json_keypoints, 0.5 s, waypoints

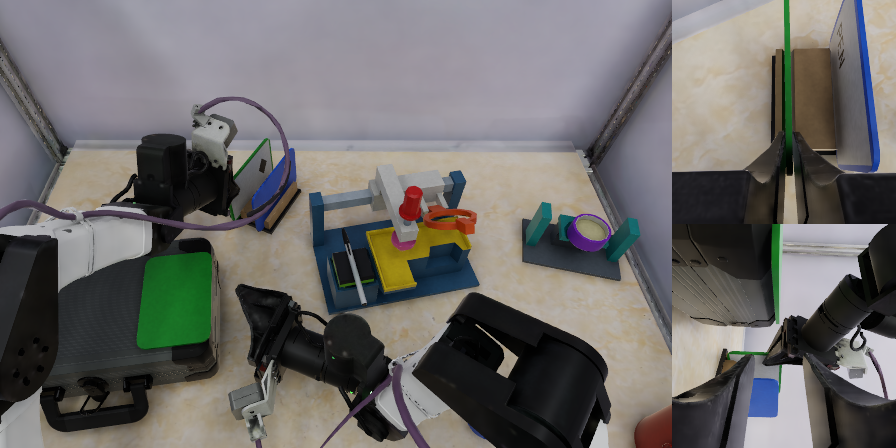R 330 122 109, 38 92 -3, 0 4 100, 34. L 565 169 96, 81 -39 -43, -43 -90 0, 4. Camera 8 5 719, 61 -2 -79, -1 -100 2
{"right": {"points": [284.0, 11.2, 113.0, 329.9, 121.1, 82.0, 329.7, 123.1, 136.5]}, "left": {"points": [467.4, 216.1, 148.0, 559.6, 158.4, 95.9, 569.9, 179.9, 95.9]}}

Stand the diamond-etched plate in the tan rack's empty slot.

{"right": {"points": [283.5, 11.6, 113.9, 329.8, 121.1, 81.9, 329.9, 123.2, 136.8]}, "left": {"points": [467.4, 217.1, 141.0, 560.5, 161.2, 89.1, 569.2, 179.2, 89.1]}}
